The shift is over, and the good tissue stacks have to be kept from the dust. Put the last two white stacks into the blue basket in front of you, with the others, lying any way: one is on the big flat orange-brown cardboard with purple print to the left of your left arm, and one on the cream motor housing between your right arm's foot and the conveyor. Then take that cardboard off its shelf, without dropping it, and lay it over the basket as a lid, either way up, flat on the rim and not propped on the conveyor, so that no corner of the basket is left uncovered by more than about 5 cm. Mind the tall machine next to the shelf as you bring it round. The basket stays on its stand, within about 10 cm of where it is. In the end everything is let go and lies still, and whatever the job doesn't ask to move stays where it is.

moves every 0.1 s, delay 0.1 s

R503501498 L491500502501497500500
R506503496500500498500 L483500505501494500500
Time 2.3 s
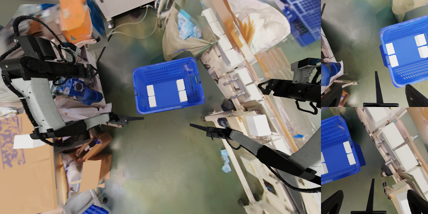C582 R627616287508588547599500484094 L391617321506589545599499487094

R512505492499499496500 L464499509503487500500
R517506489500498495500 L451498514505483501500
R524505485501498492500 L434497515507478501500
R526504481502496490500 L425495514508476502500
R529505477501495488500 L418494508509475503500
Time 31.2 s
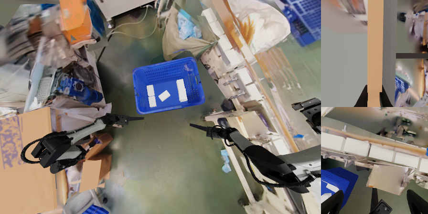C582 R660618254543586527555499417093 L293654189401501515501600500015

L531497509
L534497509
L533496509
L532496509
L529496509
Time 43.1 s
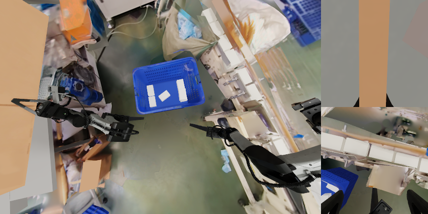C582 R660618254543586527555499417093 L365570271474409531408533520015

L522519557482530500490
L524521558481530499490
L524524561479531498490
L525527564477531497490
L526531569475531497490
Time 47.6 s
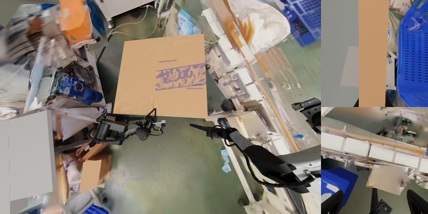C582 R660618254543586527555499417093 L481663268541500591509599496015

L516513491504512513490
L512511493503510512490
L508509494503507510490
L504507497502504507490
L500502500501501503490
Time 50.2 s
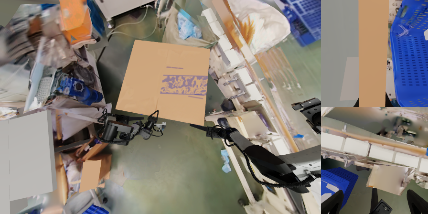C582 R660618254543586527555499417093 L484678266552506585497600495015

L499541504498495500490
L498541504499494499490
L496542505500493500490
L493543506501492501490
L491540506501491500490
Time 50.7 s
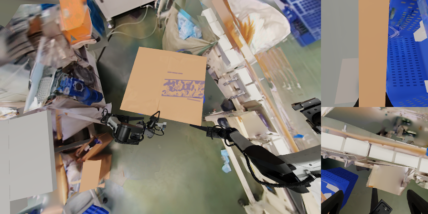C582 R660618254543586527555499417093 L486691265553509584496600492015

L489538506502490499490
L488538503503490499490
L487539500504490501490
L484541499505491504490
L482541499505492506490
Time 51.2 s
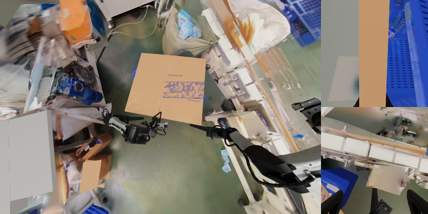C582 R660618254543586527555499417093 L488704263551509585501599489015

L481538499505493506490
L482534500504494505490
L483531501504495504490
L483532502504496503490
L483533503504496503490
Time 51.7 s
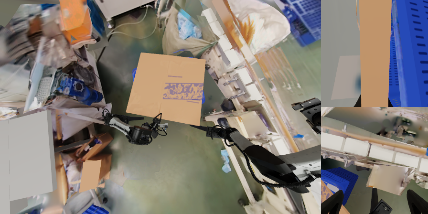C582 R660618254543586527555499417093 L488710261550508586499600491015

L483532503503497502490
L484526504502497502490
L485521504501497502490
L485519504501497501490
L485519504501497501490
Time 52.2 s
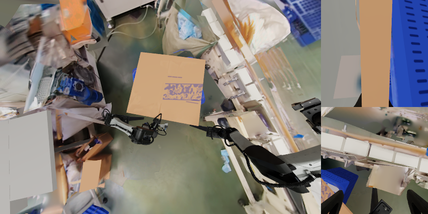C582 R660618254543586527555499417093 L488714261549507587498600494015

L485519504501497501490
L485519504501497501490
L485517505501497501490
L488512505
L492507505
L495503503
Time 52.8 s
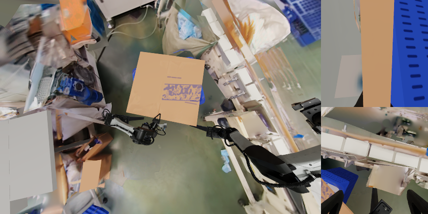C582 R660618254543586527555499417093 L485718261549506587496600495015

L497501503
L497501503
L498500503
L498500502
L498500502
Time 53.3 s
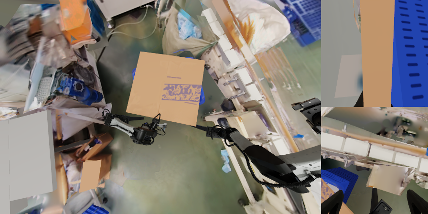C582 R660618254543586527555499417093 L484719261548507587496600495015

L498500502
L499499502
L499499502
L499499502
L499499501
L499499501
L499499501
L500499501
L500499501
hold
L499499501500499499540
L499499501500499499540
L501499500500501501540
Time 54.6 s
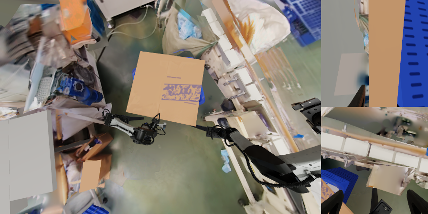C582 R660618254543586527555499417093 L483718262545505589500600494039

L506502495500505505534
L508504492500507506528
L509504492500507506512
L508504493500506506500
L506504495500505505500
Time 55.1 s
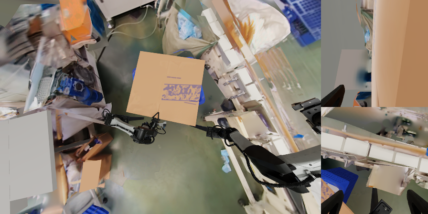C582 R660618254543586527555499417093 L483718263544505590501600494087

L504503496500504504500
L503502497500503503500
L501501498
hold
hold
